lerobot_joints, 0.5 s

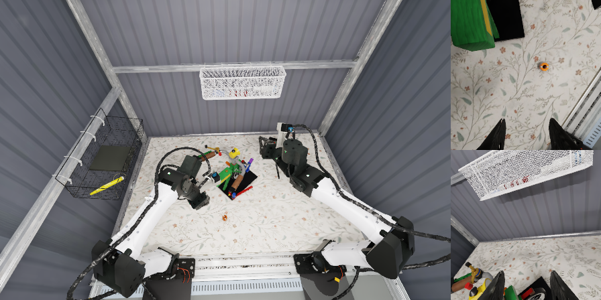R joints 34 77 66 -1 16 24, 392 -99 339, 94 29 -19, 21 -91 -34, 47. L joints -25 73 68 -69 14 30, 216 160 183, 14 -33 -93, -84 -53 6, 46. Camera -118 74 898, 64 -1 -77, -3 -100 -1
{"right_j1.pos": 34.0, "right_j2.pos": 77.1, "right_j3.pos": 65.8, "right_j4.pos": -0.8, "right_j5.pos": 16.3, "right_j6.pos": 23.7, "right_grip.pos": 51, "left_j1.pos": -24.7, "left_j2.pos": 73.2, "left_j3.pos": 68.5, "left_j4.pos": -69.5, "left_j5.pos": 14.0, "left_j6.pos": 30.3, "left_grip.pos": 49}

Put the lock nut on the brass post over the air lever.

{"right_j1.pos": 34.0, "right_j2.pos": 77.1, "right_j3.pos": 65.8, "right_j4.pos": -0.8, "right_j5.pos": 16.3, "right_j6.pos": 23.7, "right_grip.pos": 51, "left_j1.pos": -19.2, "left_j2.pos": 67.5, "left_j3.pos": 57.3, "left_j4.pos": -73.6, "left_j5.pos": 28.0, "left_j6.pos": 61.7, "left_grip.pos": 50}
